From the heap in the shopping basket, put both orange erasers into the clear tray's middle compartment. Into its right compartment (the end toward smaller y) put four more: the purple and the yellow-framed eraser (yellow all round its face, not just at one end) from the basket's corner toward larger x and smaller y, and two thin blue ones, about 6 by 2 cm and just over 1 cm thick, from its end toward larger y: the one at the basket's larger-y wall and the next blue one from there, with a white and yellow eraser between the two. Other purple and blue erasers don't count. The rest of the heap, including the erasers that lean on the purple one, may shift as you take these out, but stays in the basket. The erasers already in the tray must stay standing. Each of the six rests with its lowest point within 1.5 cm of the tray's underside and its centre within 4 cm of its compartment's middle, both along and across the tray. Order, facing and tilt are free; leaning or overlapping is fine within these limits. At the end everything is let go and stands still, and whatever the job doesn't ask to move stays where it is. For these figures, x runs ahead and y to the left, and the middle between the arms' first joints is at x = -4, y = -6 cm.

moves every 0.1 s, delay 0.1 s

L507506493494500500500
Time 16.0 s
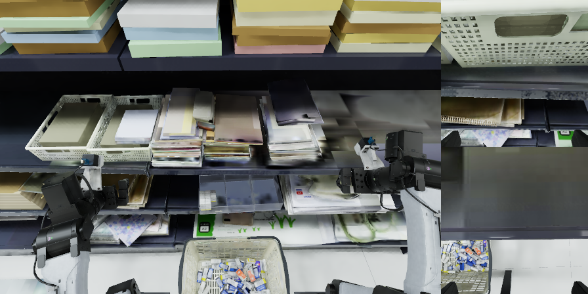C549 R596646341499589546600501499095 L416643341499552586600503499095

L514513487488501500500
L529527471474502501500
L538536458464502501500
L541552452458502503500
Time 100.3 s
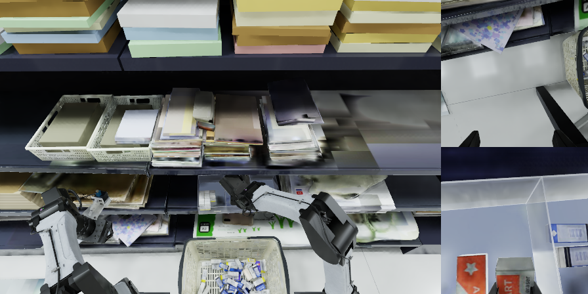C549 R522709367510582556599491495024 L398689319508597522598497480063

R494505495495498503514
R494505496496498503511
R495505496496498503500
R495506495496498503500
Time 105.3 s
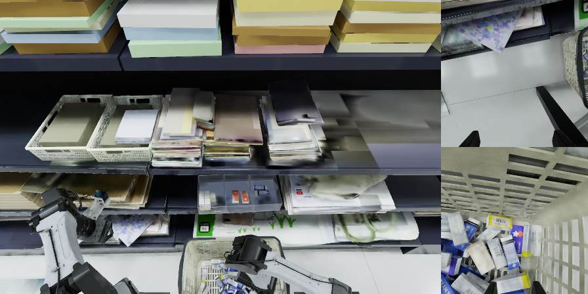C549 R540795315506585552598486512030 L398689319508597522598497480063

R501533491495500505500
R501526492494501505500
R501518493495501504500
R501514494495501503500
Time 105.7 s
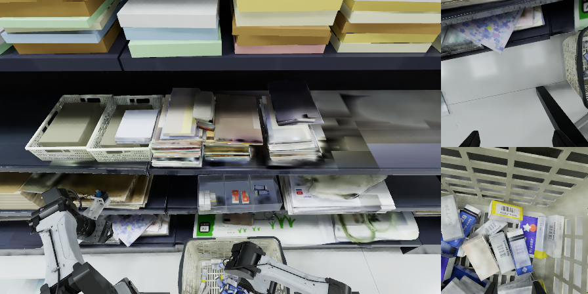C549 R539807314501587550599491514030 L398689319508597522598497480063

R502509494496501502500
R504506493496501501500
R505504493496500500500
R506504493496500500500
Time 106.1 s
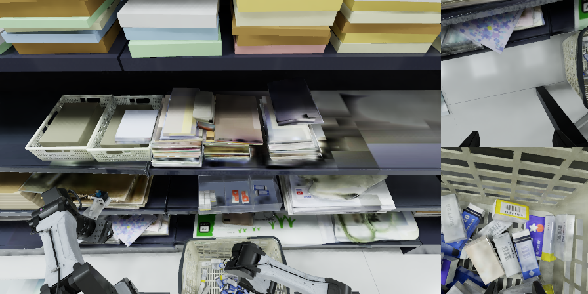C549 R538809314499587549599494513030 L398689319508597522598497480063

R506504493496500499500
R507504493496501499500
R507504493497500499500
R507504493497500499500
R507504493497500499500
R507503494497501499500
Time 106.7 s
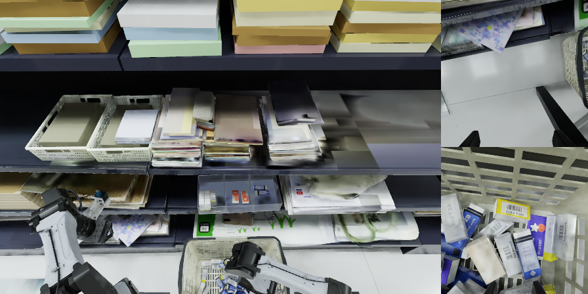C549 R538809314498587549599494513030 L398689319508597522598497480063

R506503494497501499500
R506502494497500499500
R505502494497500499500
R506502494497500499500
R506502494497500499500
R506502495497500499500
R506502495497500499500
R506502495
R506502495
R506502495
R506501495
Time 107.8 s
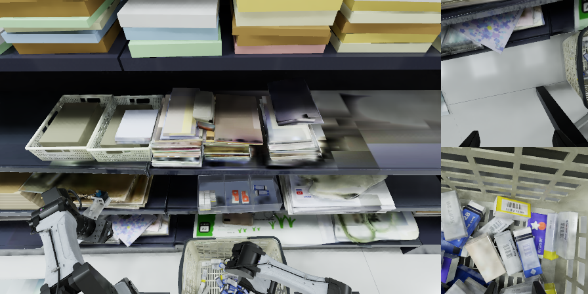C549 R538809313498588547599495513030 L398689319508597522598497480063

R506501496
R504501497
R503501498
R503500498
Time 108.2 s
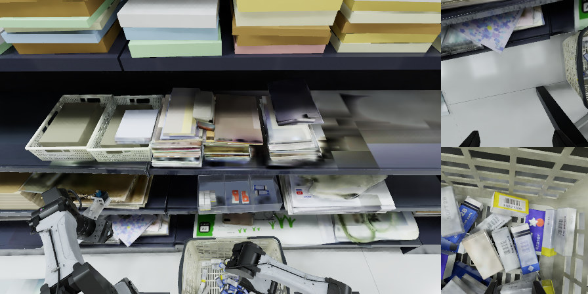C549 R539809312498589546599495513030 L398689319508597522598497480063

R502500499
R502500499
R502500499
R502500499
R502500499
R502500499
hold
R510507507503499493500
R518515514506498487500
R517518517507498488500
R514516516506499490500
R508507511505499493500
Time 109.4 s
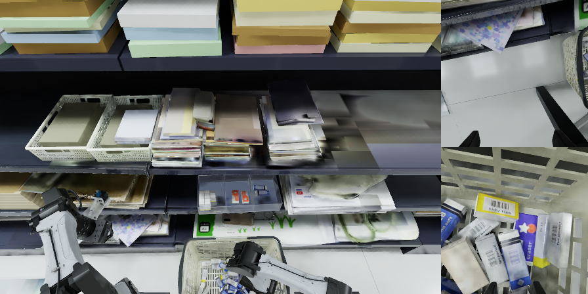C549 R543815315504588548598488514030 L398689319508597522598497480063

R502502509504499496500
R500498507504499497500
R500498506504500498500
R500498506504500498500
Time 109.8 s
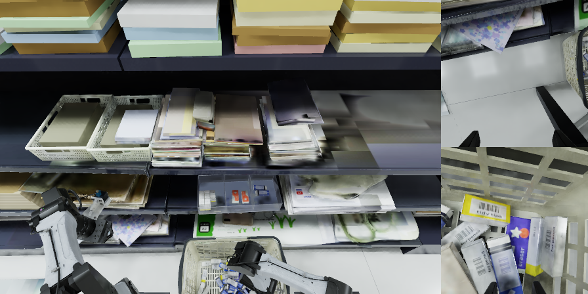C549 R544816316507587549598485514030 L398689319508597522598497480063

R500498505503500498500
R499499505503500498500
R499499505503500498500
R499498506503500499500
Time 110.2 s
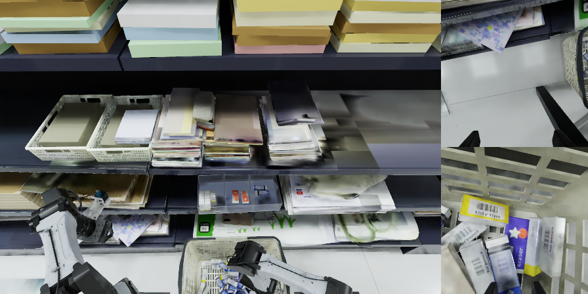C549 R544816316507587549598484514030 L398689319508597522598497480063

R500498505503500499500
R499498505503500499500
R499498505503500499500
R499498505503500499500
R494500506504498499506
R488503507504496500506
R490508509504496499500
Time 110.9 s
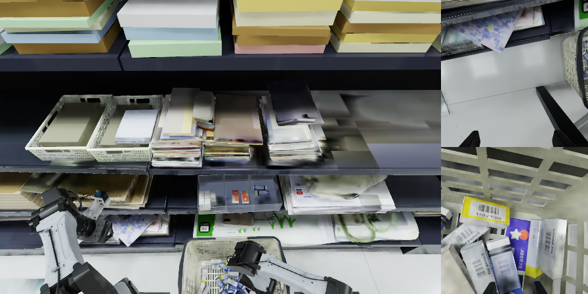C549 R543816317507586550598484514034 L398689319508597522598497480063

R496511511503497498500
R501512511503499498500
R502511510503500498500
R502506508
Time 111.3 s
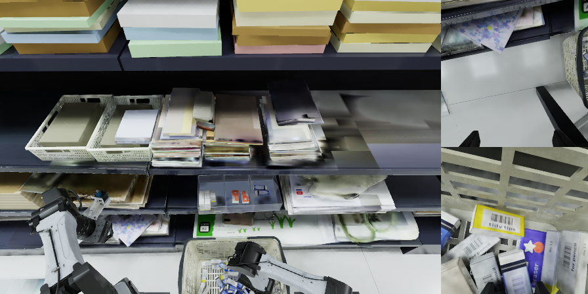C549 R541820318505586551597485516035 L398689319508597522598497480063

R504506506
R504506506
R504506506
R504506506502501498474
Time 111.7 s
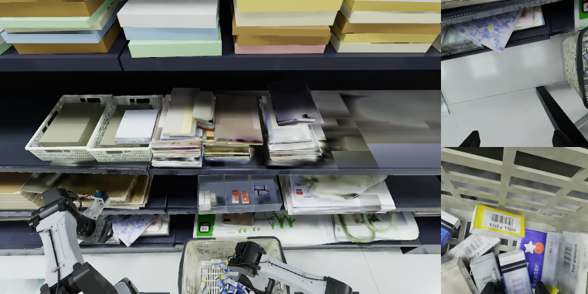C549 R541820319505586552597485517035 L398689319508597522598497480063

R504506506502502498474
R504506504501501499485
R502506501499501499490
R498503503499501500490
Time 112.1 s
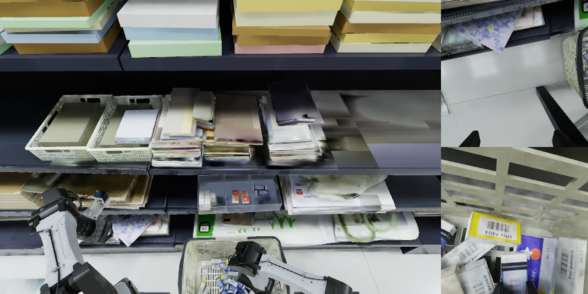C549 R542820320506584554597483516019 L398689319508597522598497480063

R493501505500501501491
R491493500500501502490
R490484496500501503490
R488474489500501503490
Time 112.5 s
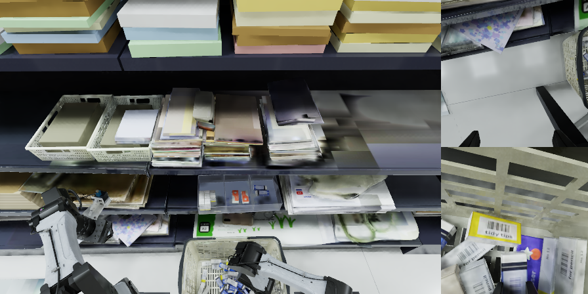C549 R542820320506584554597483515019 L398689319508597522598497480063

R484465485501501504490
R475459482502501505490
R473456481502502506490
R477461484502503505490
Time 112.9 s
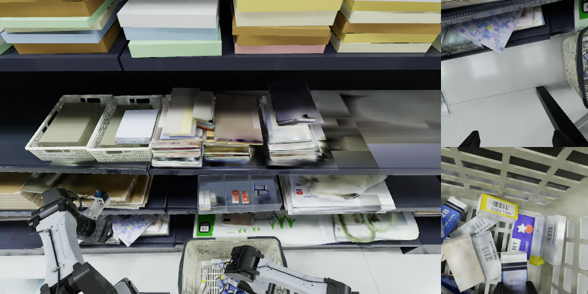C549 R541811313505585552597483518019 L398689319508597522598497480063

R483468488503504504490
R496485493501505501490
R507497495499504499490
R508500499499503498490
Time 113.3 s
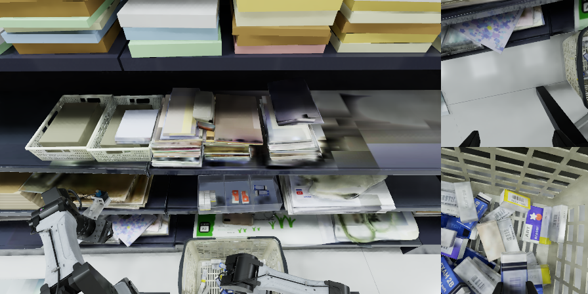C549 R537803308504586552597486517019 L398689319508597522598497480063

R505500499
R503500499
R502500499
R502500499
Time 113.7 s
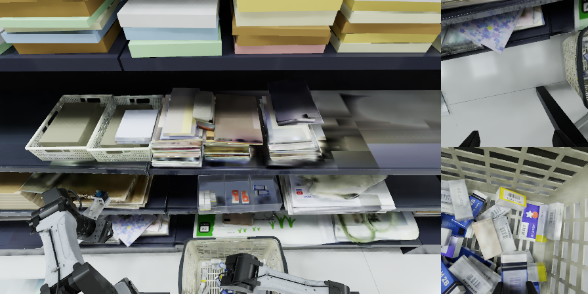C549 R538803308505586551597485517019 L398689319508597522598497480063

hold
R494500493494500502490
R487500487490500503490
R475501476480499506490
R462501468474499509490
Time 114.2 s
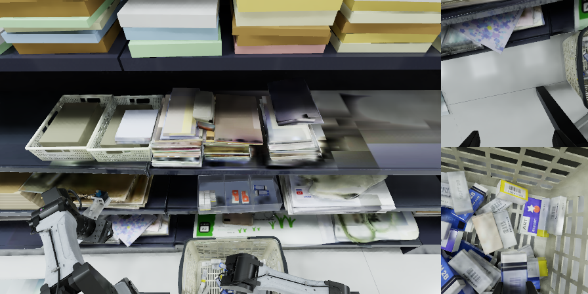C549 R538804306505588546597486518019 L398689319508597522598497480063

R456505468475500510490
R456510469478500509490
R468517473484500506490
R476520476489500503490
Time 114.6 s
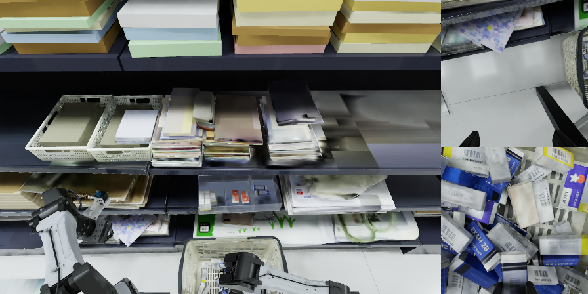C549 R528807298497596527598498520019 L398689319508597522598497480063

R489519480493500500490
R499516484495501498490
R504512486495501498514
R504511486494501498512
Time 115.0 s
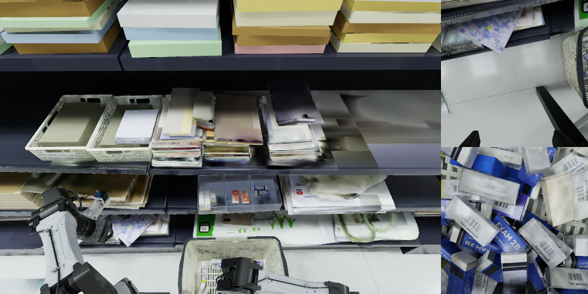C549 R521810296494597525598501521020 L398689319508597522598497480063

R505510488494501499509
R502504492496501499500
R498501495
R498501495
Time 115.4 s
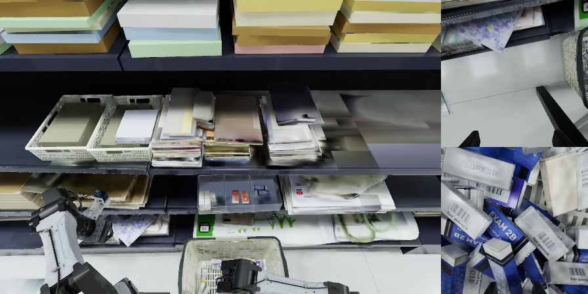C549 R523812293495598521598500520031 L398689319508597522598497480063

R498501496
R498501496
R498501496
R498501496
R498501496
R498501497
R499500497
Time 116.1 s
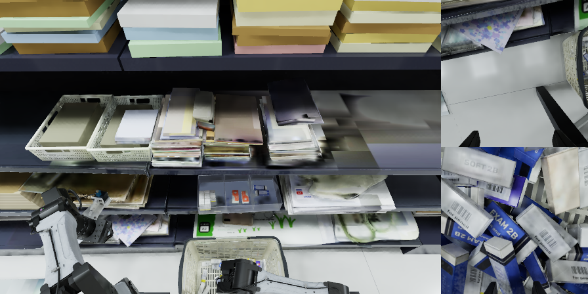C549 R523812293495598520598501520031 L398689319508597522598497480063

hold
hold
R501490500500497500500
R501480501500496499500
R500474504499485498500
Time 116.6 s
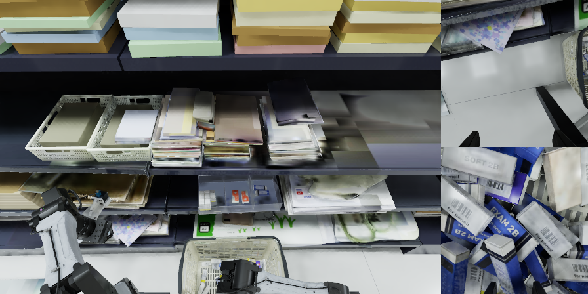C549 R523812292495598519598501519031 L398689319508597522598497480063

R493471509498475498500
R488474513497463497519
R491478516496455495519
R497483515495449493511
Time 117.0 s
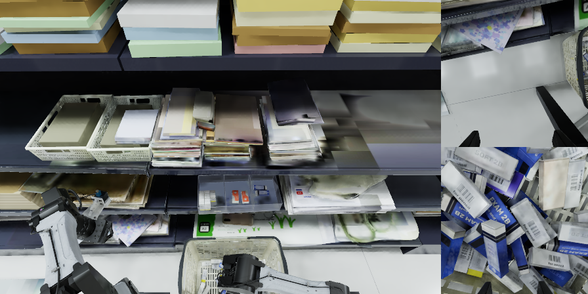C549 R526806293498599516591496541044 L398689319508597522598497480063

R500485514494445491500
R502487513493443491500
R503487513493443491500
R504489513492442492500
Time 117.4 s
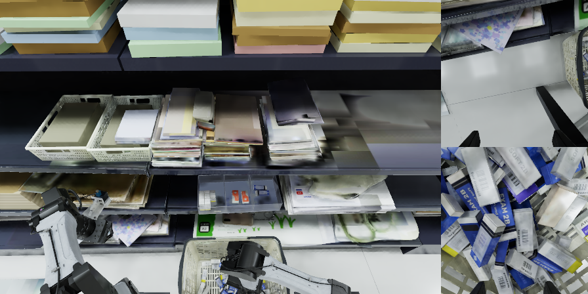C549 R529803297501600510567492574049 L398689319508597522598497480063

R505491514491442492500
R508494516491442493500
R508497519490443494500
R510504524491443496500
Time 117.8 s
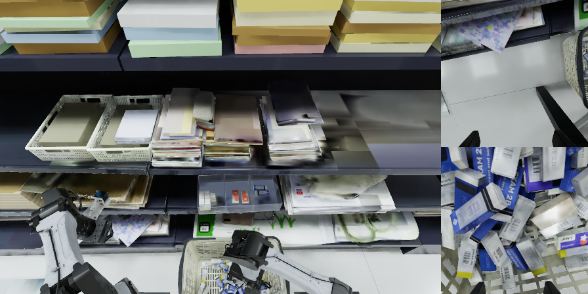C549 R535802302510599503514495599049 L398689319508597522598497480063

R514511528491443497500
R517517527494450497500
R522520523495455496500
R519516518498464496500
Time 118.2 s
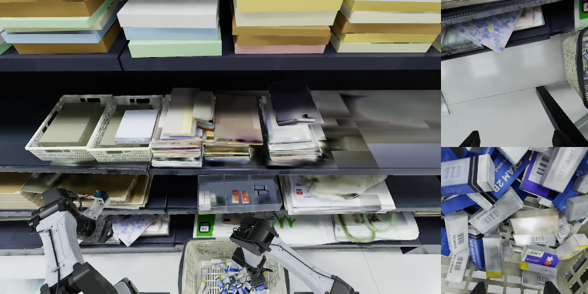C549 R539806313511599502469502595049 L398689319508597522598497480063

R511511518501471498500
R505506517502479499500
R502505516503484499500
R502503511502489499500
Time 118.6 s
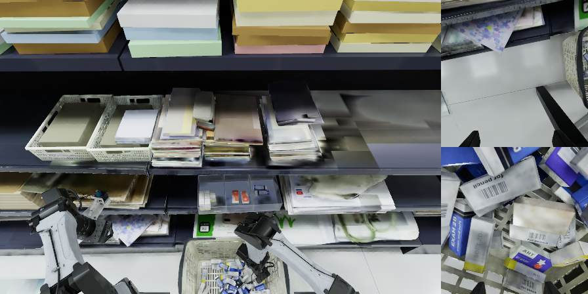C549 R542809317513599504446504584049 L398689319508597522598497480063

R503502507501493499500
R504501503500496499500
R503501502
R503502501
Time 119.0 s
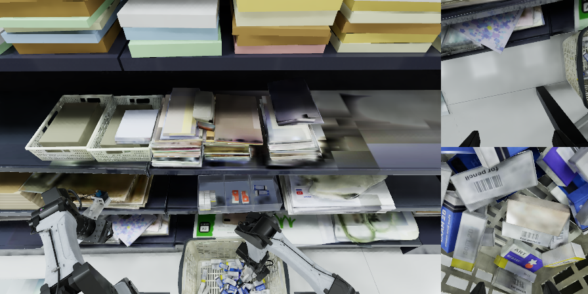C549 R542809319513599506441503581049 L398689319508597522598497480063

R503501501
R504501501
R504501501
R504501501
R504501501
R504501501
R504501501
R503501501
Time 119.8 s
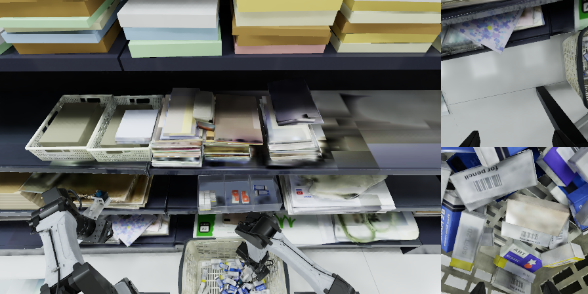C549 R542809319513599506441503580049 L398689319508597522598497480063

R502501500
hold
hold
hold
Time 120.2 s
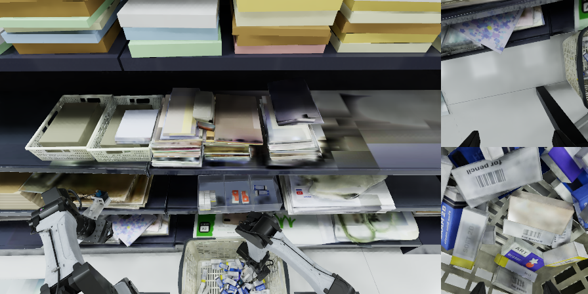C549 R543810319513599506440503580049 L398689319508597522598497480063

R501509503502499501500
R502518505503499501500
R503521506
R502518505
R499509505
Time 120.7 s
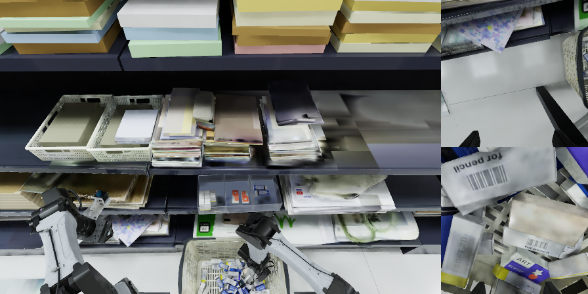C549 R544815319513599507440503580049 L398689319508597522598497480063

R496503505
R497499503
R498499502
R498499502
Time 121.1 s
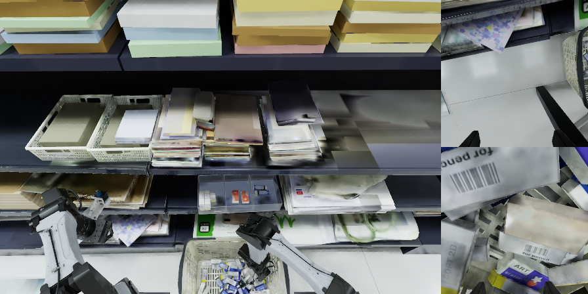C549 R544817320513599508439502580049 L398689319508597522598497480063

R498499502
R498499502
R498499502
R498499502
R498499502
R498499502
R498499502
R498499502
R498507504
R498516505501501501500
R501519504
R507519497
R508511495
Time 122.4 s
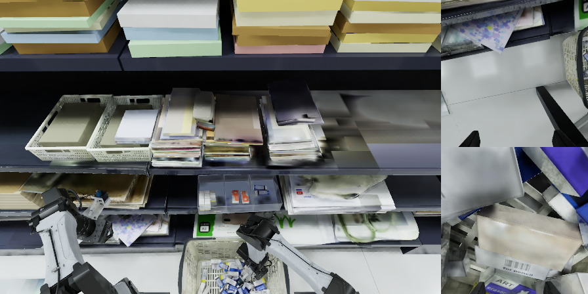C549 R542821323511599510440499580049 L398689319508597522598497480063

R505507497
R505507497499492498500
R505507496498484498500
R505506497498478497500
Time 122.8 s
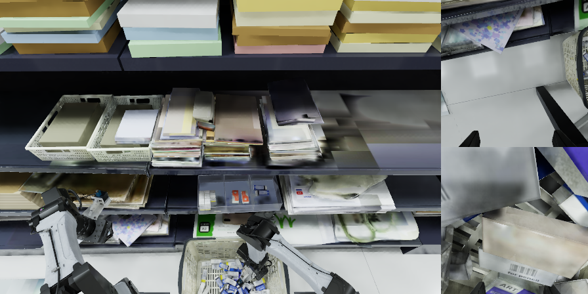C549 R542821323511599508438501578050 L398689319508597522598497480063

R506506497498476497500
R506506498499481497500
R507506499500487497500
R507506499501493498465
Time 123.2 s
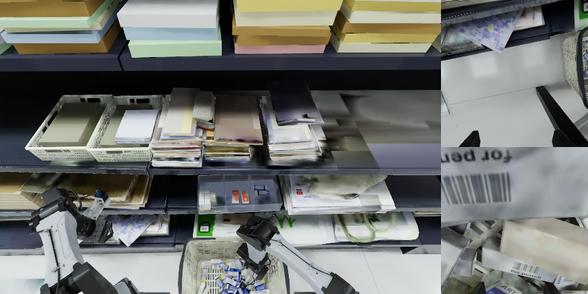C549 R542821322511599507424503565050 L398689319508597522598497480063

R508506500502496498465
R504506503503498499481
R501504505504499501500
R498501508505499501500
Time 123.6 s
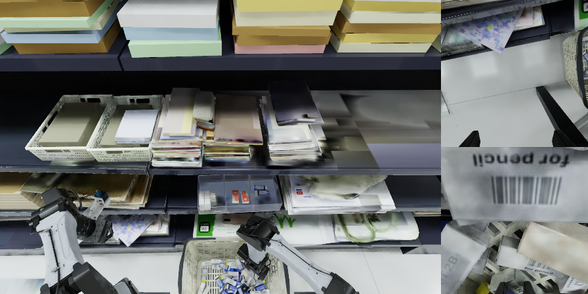C549 R543821321513599506422506562016 L398689319508597522598497480063

R494499512505500502500
R493489509505500502500
R491480508505500502500
R489468506505500502500
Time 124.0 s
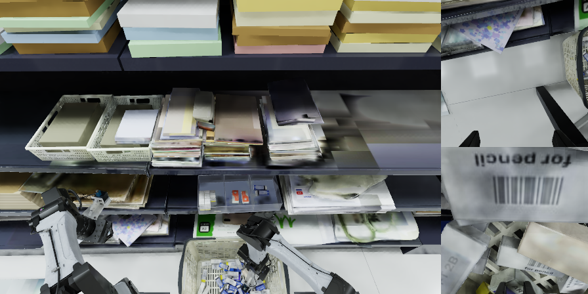C549 R543821321512599507422506562016 L398689319508597522598497480063

R486459505504501502500
R480452502503501502500
R477450498502502502500
R481457496
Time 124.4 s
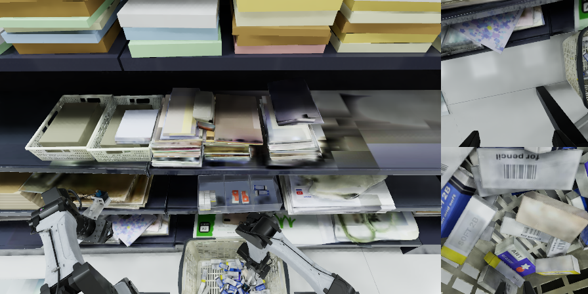C549 R541809321512599509421504561016 L398689319508597522598497480063

R486466494
R498485494499502499500
R507498493498501498500
R508501494498501498500
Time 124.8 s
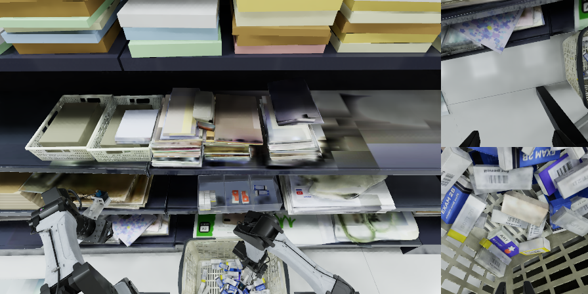C549 R537801320510599511421501561016 L398689319508597522598497480063

R507501494498501498500
R507501493498501498500
R506501493498501498500
R507501493498501498500
R507501493498501498500
R508501493498501498500
R507501494498501498500
R506501494498501498500
R506501494498501498500
R507501493498501498500
R508501493498501497500
R508501493498501497500
R511512491496509500535
R514522491494517502535
R519536491494523503519
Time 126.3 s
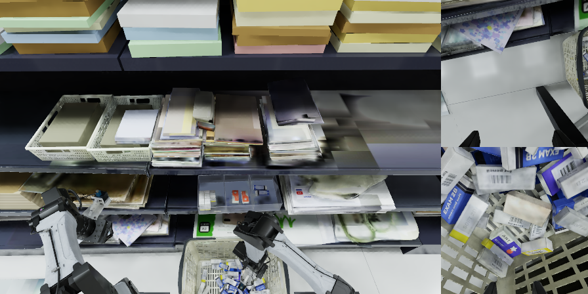C549 R538802320511599510422502563041 L398689319508597522598497480063

R520542493494528504500
R512535494496521504500
R504526495497514504500
R498513496498507503500
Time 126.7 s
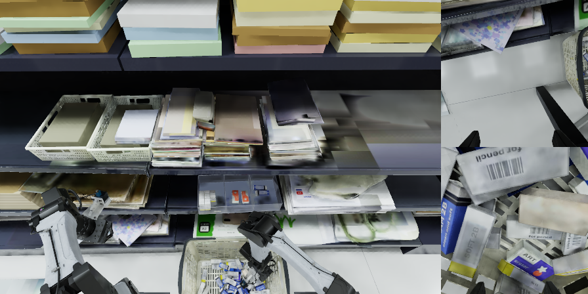C549 R546814319512599504438504578050 L398689319508597522598497480063

R495506497498504503500
R498502495498503502500
R499502494498503502500
R500502493498502502500
